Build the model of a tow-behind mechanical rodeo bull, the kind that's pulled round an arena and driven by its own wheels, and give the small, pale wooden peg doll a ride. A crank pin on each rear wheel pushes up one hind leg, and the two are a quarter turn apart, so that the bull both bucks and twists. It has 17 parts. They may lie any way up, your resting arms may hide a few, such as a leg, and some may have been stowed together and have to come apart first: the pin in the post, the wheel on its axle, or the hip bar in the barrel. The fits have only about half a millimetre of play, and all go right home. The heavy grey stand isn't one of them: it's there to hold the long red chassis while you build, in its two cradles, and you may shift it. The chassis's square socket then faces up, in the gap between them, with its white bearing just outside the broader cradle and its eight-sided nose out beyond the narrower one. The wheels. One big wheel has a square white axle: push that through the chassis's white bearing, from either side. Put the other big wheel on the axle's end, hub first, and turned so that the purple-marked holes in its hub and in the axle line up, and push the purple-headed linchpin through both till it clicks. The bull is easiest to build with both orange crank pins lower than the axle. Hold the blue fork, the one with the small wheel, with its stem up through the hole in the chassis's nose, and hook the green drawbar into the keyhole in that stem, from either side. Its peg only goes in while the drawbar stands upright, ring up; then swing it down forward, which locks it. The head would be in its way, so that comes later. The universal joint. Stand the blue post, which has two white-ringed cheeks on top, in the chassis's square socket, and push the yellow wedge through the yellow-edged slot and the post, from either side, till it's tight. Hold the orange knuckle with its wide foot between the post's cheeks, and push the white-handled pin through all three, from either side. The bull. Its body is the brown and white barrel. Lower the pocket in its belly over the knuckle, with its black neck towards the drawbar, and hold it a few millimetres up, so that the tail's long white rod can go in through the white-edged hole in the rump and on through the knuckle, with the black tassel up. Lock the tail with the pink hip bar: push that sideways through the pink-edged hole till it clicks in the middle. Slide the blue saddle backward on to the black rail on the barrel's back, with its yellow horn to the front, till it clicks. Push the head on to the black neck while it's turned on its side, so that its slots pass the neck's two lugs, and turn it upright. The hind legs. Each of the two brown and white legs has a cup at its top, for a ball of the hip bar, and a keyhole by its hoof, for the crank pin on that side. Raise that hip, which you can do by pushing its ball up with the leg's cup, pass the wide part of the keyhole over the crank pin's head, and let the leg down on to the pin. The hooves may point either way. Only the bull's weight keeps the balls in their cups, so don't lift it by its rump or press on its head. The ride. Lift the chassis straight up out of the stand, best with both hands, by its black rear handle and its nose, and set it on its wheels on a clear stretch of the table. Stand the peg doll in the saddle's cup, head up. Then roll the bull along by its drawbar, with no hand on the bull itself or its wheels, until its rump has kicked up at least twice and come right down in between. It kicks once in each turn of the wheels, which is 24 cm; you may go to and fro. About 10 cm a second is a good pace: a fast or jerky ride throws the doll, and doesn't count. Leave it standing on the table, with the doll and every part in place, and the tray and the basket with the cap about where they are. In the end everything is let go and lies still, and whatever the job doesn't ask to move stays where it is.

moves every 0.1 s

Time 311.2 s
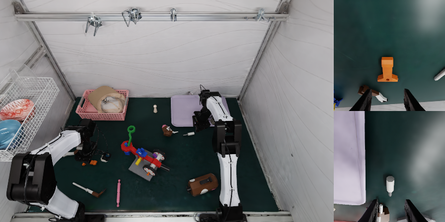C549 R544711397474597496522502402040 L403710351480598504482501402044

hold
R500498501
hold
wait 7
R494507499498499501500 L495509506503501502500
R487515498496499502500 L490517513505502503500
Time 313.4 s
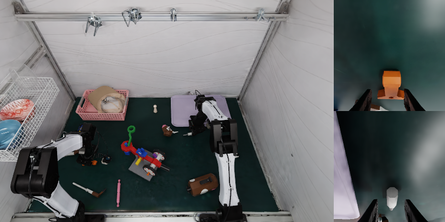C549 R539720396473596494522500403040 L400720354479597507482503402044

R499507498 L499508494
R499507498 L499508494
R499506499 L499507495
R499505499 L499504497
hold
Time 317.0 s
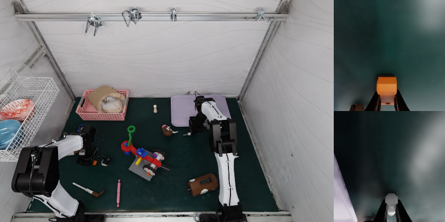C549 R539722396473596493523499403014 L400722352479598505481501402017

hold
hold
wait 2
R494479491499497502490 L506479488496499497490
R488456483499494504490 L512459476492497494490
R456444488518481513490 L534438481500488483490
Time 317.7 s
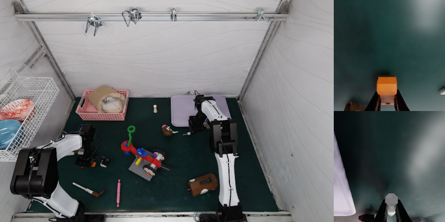C549 R537716394472596493526500403014 L400717349481598500483497401017

R426440498537470522490 L554425492510479472490
R417449488537467524490 L564428499516476467490
R421459485532469522490 L566436502517476465490
R430469486527472520490 L563445506518477466490
R435475484525474518490 L561447511520477466490
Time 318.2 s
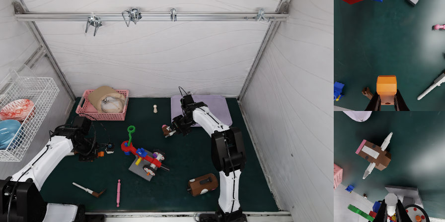C549 R508698381449586509554540426014 L420694349512597521512520403017

R435474485527474519490 L560448514522477466490
R433470485528473520490 L558450515522477466490
R431467483529473521490 L556454515522476465490
R432467484529473521490 L554454517523475465490
R453480488519484514490 L553452518525474463490
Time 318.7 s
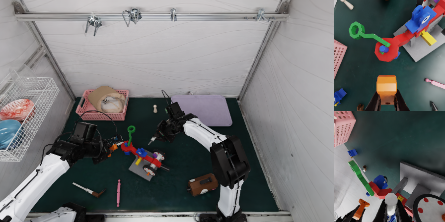C549 R484690369430571510562567460014 L441681349535581548544531416017

R473491493509493507490 L550447521527472463490
R489497498504499503490 L546446521528471461490
R496499501502502501490 L544444521529470459490
R497498503502501501490 L541447519529470458490
R497497504503500502490 L540447517530470456490
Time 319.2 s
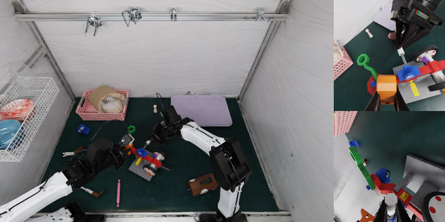C549 R480690366429569509563569464014 L461675348543552573573528437017

R496497505503500502490 L537452514529472455490
R496497505503500502490 L534457512528473455490
R496497506503500502490 L525477509519485472490
R496497506503500502490 L519492506511498489490
R496497506503500502490 L507490505507501494490
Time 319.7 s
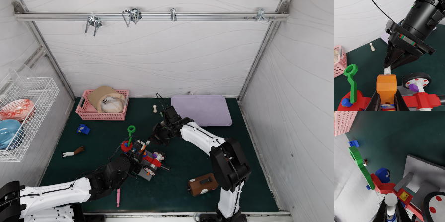C549 R480690366428569509562570464014 L474680348541531586585521452017

R496497505502500502490 L503489505505501495490
R497498504 L502488503504501495490
R498499503 L501489503504500495490
R498500502 L502490502504500496490
L502490502504500496490
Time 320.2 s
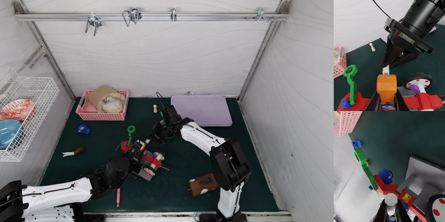C549 R480689367427568511561571466014 L474680349541530586585521452017

L502490502503500496490
L501490502503500496490
L501490502503500496490
L501490502503500496490
L502490501503500496490
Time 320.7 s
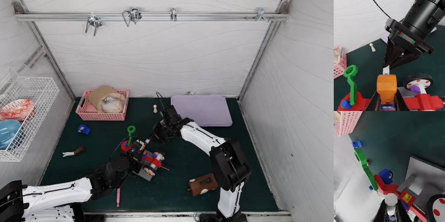C549 R480689367427568511561571466014 L473680349541530586585520452017

L502490501503500497490
L502491501502500497490
L502492500502500498490
L501494500
R500503500 L501495500
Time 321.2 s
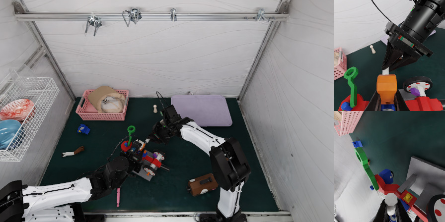C549 R479688367427568511561571466014 L474678349542527587586520452017

R501502500 L500496500
L500497500
L500497500
L500497500
L500497501
L500498501
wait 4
R500500499 L501500501499500498490
R499500499501500500490 L501501502498500496490
R500500497 L500501502499500497490
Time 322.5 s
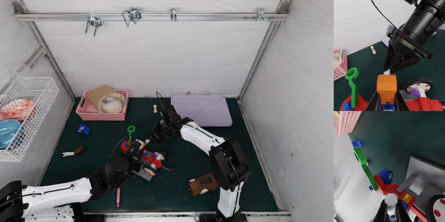C549 R479689367427568510561571465014 L474678350541527587586519453017

R500501496 L501502502
R500501496 L500503501
R501502495 L500506500499500500490
R501502495 L500507500
R501502495 L500507499
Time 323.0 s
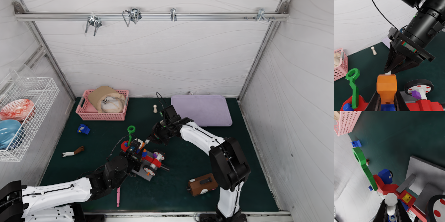C549 R479689367427568510561571465014 L473677350541526587587518454017

R501501495 L500507499
R501501496 L500507499
R501501496 L500507500
R501501496 L500507500
R501499496 L500507499
R501496499 L500506499
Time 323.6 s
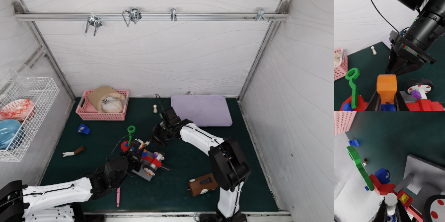C549 R479691365428568509562570465014 L474677350541526587587518454017

R501493501 L500505499
R501495502 L500505499
R501498501 L500504499
L500504499
R501502500 L500502499
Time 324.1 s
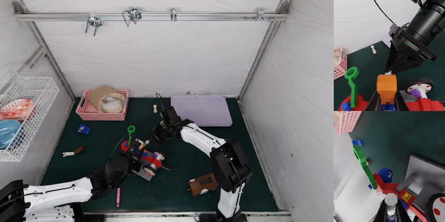C549 R479689366427567511561572466014 L473678350541527587587518454017

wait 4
L499500500
L498500499499498500490
L499500499500499500490
L500500499
hold
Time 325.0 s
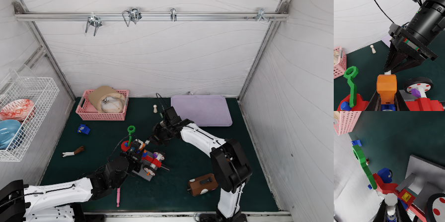C549 R479689366427568511561572466014 L474679350541527587587517453017

hold
hold
hold
hold
hold
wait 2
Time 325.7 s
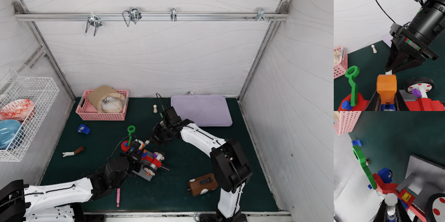C549 R479689366427568511561572466014 L473679350540527588587518455017

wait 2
L501500500500501499490
L501501501501501498490
L500503500500501499490
L500504500
hold
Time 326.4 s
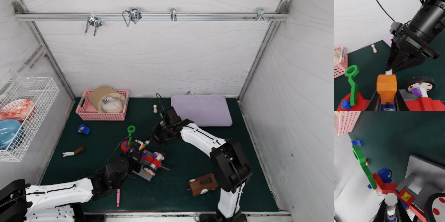C549 R479689366427568511561571466014 L473680350540527588587518455017

hold
L500502501
L499504501500501500490
L499503501
L499503501
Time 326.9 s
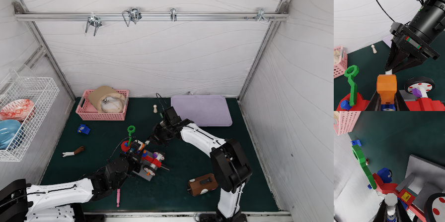C549 R479689366427568511561571466014 L473680350540526588587517455017

L499503501
L500503500
L500503500
L500503500
L499502500
hold
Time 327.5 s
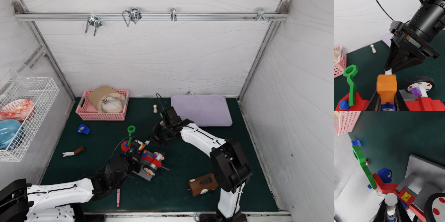C549 R479689366427568511561571466014 L473680350541526587587517454017

hold
hold
hold
L502501500500502500490
L504502500501504499490
L502504500501503498490
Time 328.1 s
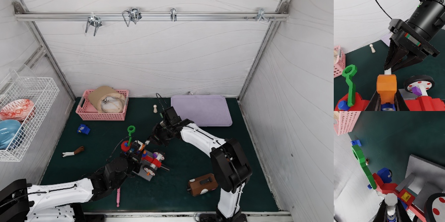C549 R479689366427568511561571466014 L473681350542526587586517452017

L501506501501501498490
L500505501500500499490
L499505501499499501490
L499502501
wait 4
R499500499
R498500499 L501501501500500499490
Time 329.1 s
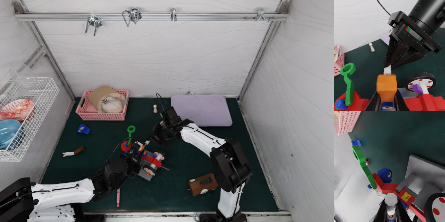C549 R479689366427568511561571466014 L473683350543526586586517452017

R498500498 L500502501
R498500497
R497500496 L500501500
R497500496 L499502500500500500490
R497498497
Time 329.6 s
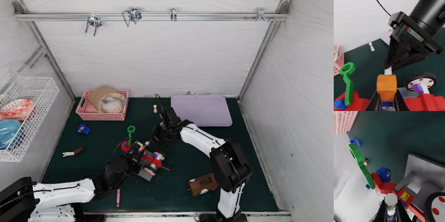C549 R479690365427568510562571465014 L473684350543527586586517452017

R498498497
R498497497
R498497497
R497495497
R497494497
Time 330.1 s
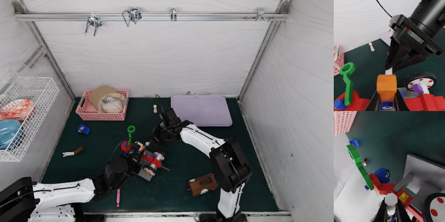C549 R479691365428568511562570465014 L473684350543527586586517452017

R497494497
R497494497
R497494497
R497493497
R498494497
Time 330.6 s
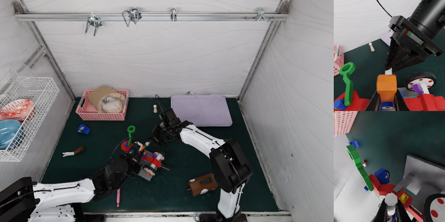C549 R479691365429569512562570465014 L473684350543527586586517452017

R498494497
R498495497
R497496498
R498498498
R498498498
R498498498
R498498498
R498498498
R498498498
R498498498
R498498498
R498498498
R498498498
R500498499
R502498500499499501490
R502498500
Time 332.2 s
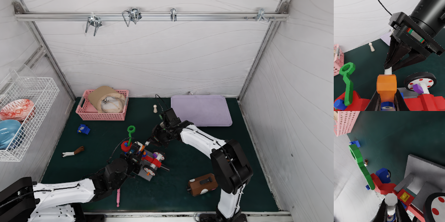C549 R479690365428568512562571466014 L473684350543527586586517452017

R502497501
R501497501
R503498505
R502498505
R500497504
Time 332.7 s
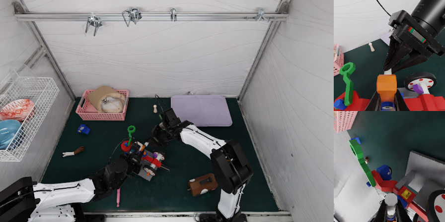C549 R478689363427567510561571466014 L473684350543526586586517452017

R500498503
R501498503
R502498504
R502498504
R502498504
R501498504
R502498504
R501498504
R501498503
R501498504
R501498504
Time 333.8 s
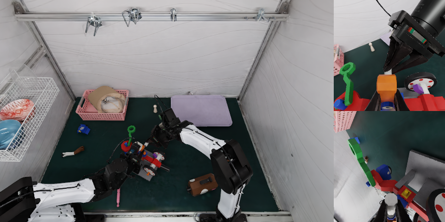C549 R478689363427568510561571465014 L473684350543526586586517452017

R501498503
R501498503
R501498503
R501498503
R499499500500500501490 L501500499
R497499497498499502490 L501499499500501500490
R495499496499500501490
R494499494500501501490 L500499500
R492499491
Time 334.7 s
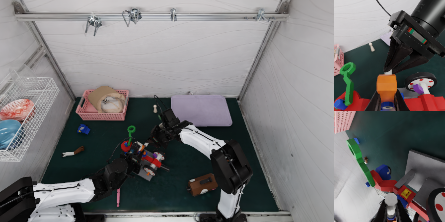C549 R478689363428569510562570464014 L473684350543526586586517452017

R491499489
R490500486
R488500483500498503490
R488501482499496504490
R488501482498494504490
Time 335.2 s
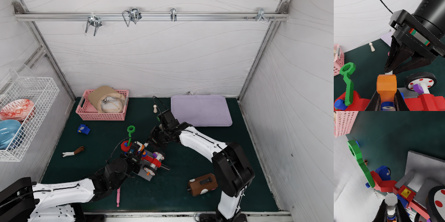C549 R478689362430570514562569463014 L472684350543527586586517452017

R489501483497494504490
R493501489498495504490
R493501489498495504490
R493501488498496504490
R493501489498496504490
R493501489498496504490
R494501489498496503490
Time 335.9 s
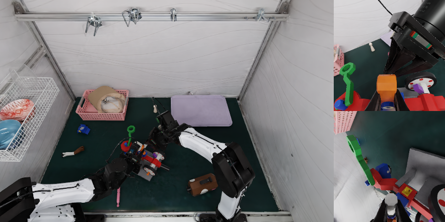C549 R477689361429569513562570465014 L472684350543527586586517452017

R494501490497496503490
R494501490497496502490
R494501490497496502490
R495501490497496502490
R495501491497496502490
R495501491497497502490
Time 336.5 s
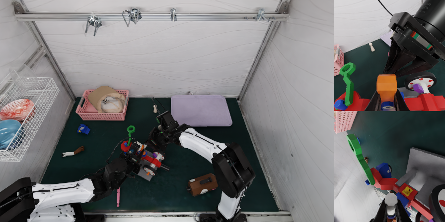C549 R476689360428568513561571465014 L472684350543527586586517452017

R495501491497497501490
R496501491497497501490
R496500492497497501490
R496501492497497501490
R496501492497497501490
R496501492497497501490
R497501493498498501490
R497501493498498501490
R496501493498498501490
R497501494498498501490
R497501494498498501490
R497500494498497501490
R497501494498497501490
R497501493498497501490
R496501494498498501490
R497501494498498501490
R498501493496496501490
R499502493494493501490
R498502490493493501490
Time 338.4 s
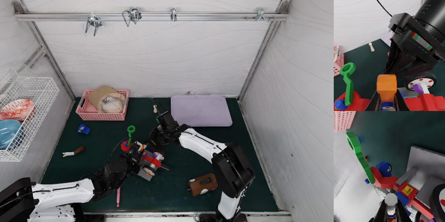C549 R476689359427568510561571465014 L473684350544527586586517451017

R496501488492493502490
R497500491494495501490
R495500488493494501490
R495500490495496501490
R495500492496497501490
R494500492496497501490
R494500491497497501490
R494500491497497501490
R494500491497497501490
R494500490497497501490
R494500489496496501490
R496500496499498500490
R499500503501500499490
R499500501500500500490
R498500499499499500490
R498500499
R498500499
R498500499
R498500499
R498500499
R498500499
R498500499
R498500499
R498500499
R498500499
R498500499
R498500499
R498500499
R498500499499499500516 L500500500500499500516
R498500499499499500516 L500500500500499500516
R499500499499500500513 L500500501500499500513
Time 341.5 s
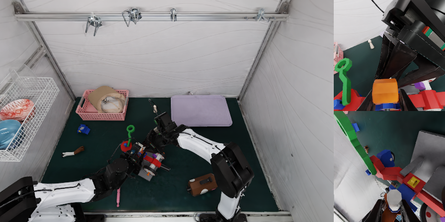C549 R472688355424565503560573467029 L472687350542530585585519451032

R509506512502505495500 L502490501502499496500
R509507512501505495500 L502487501503499495500
R509506512501505495500 L502488501503499495500
R522499506501504495500 L491490487501498499500
R536492501500503494500 L480493473499498502500
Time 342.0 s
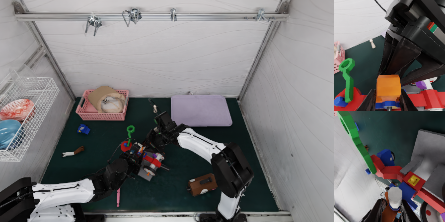C549 R474687354424565502561571465029 L471685349541529586586519453032

R532489503502503495500 L485490474500500500500
R525488509505504497500 L493493484500501499500
R528491503512498497500 L481512493490496506500
R537492496517492496500 L464524494481491512500
R556487485530483496508 L444522500469484510500
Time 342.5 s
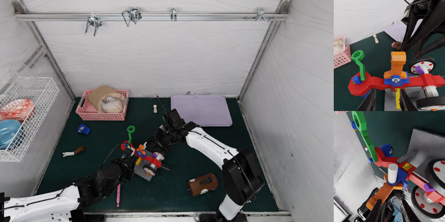C549 R483680351424564503562574474031 L462684344536536586588517456032

R569485475541476497508 L432517508461477506500
R571487471542476497505 L436514513464475500500
R566489471539478498500 L447517510469477496500
R560491472537481498500 L453527500471479494500
R557495470535482498500 L455528496473479492500
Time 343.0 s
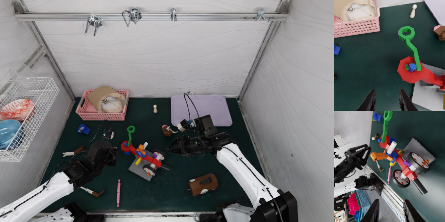C549 R507668340419557514559577526037 L436686352505565576599505489032

R555495468535483498500 L454524491474478490500
R552493467536484499500 L456521488475477489500
R547494468533487499500 L460518481476476488500
R541496468530489498500 L463517474476476487500
R533499475523492497500 L468516468477475486500
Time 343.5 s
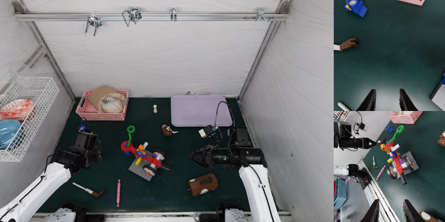C549 R527660330416546528553558562037 L415694349489584553597496526032

R527501481518495497500 L470515465477474486500
R518505495508500496500 L475515462478474485500
R513509507499504495500 L478514460479473484500
R507509508496504495500 L483513459480473484500
R506508506497503496500 L487512460482472483500
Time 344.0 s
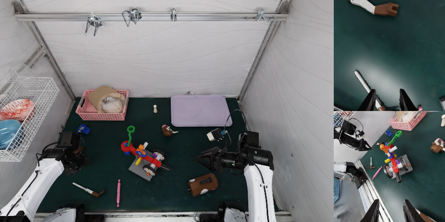C549 R532659329416544533553552567037 L402700337487595527578493562032

R506509503498502495500 L491513461483472483500
R506509503498502495500 L494513462484471482500
R506509503498502495500 L499515462484472482500
R506509503498502495500 L502518461484471481500
R506509503498502495500 L504519469488478484500
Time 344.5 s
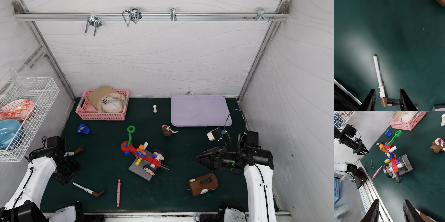C549 R532660329417544533554552566037 L395705326497599510547493588032

R506508502498502495500 L505520476491484488500
R505506502499502496500 L505516487495493493500
R503504501 L504513495497498496500
R502502500 L505509496498500497500
L506506493496500496500
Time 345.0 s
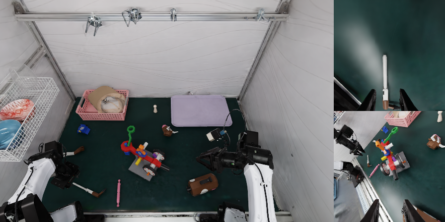C549 R533662329419548533556551565037 L394709323500600505539495592032

L507504492496500496500
L507502492496500496500
L507502492496500496500
L507502492496500496500
L507502492496500496500
L507502492496500496500
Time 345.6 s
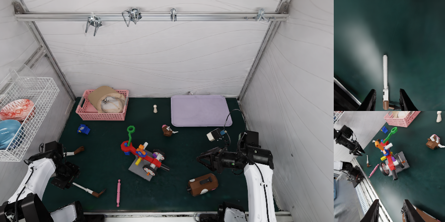C549 R533662329419548533557551565037 L395710323501600505539495592032

L506502493497500496500
L505501494497500497500
L504501495
L502501497
hold
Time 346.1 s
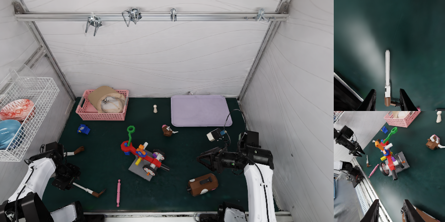C549 R533662329419548533557550565037 L396710321504600502539497592032

hold
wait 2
L498509504501501502500
L496518507502501504500
L496526510503501504500
L495528514505500504500
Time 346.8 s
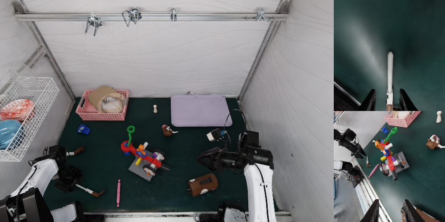C549 R533662329419548533557550565037 L397715320505600499539499592032

L495522513505500503500
L496516509504501503500
L497509506503501502500
L498505502501501502500
L498502503
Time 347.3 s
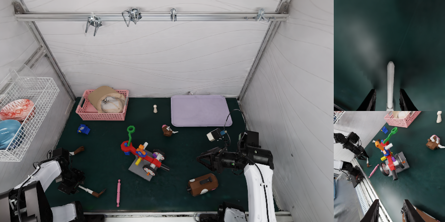C549 R533661329419548533557550565037 L397722320505600499539499592032

L498501503
L498501504
L498500504
L497500504
L497500504
L497500503
L498500503
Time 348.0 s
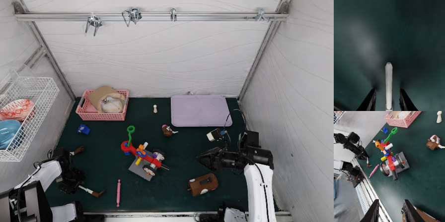C549 R533661329419548533557550565037 L397722320504600500540498592032

L498500501
hold
hold
L500500500500500500468
L500500500500500500468
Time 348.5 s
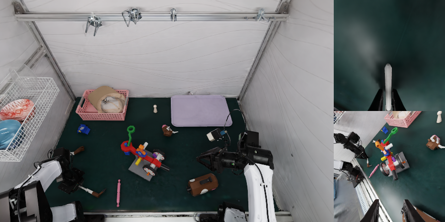C549 R533661329419548533557550565037 L397723321503600500540499592009

L500500500500500500489
L500500500500500500494
L500500500500500500494
L500500500500500500494
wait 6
L502491494497499499494
L503483488495499499494
L503479492497499499494
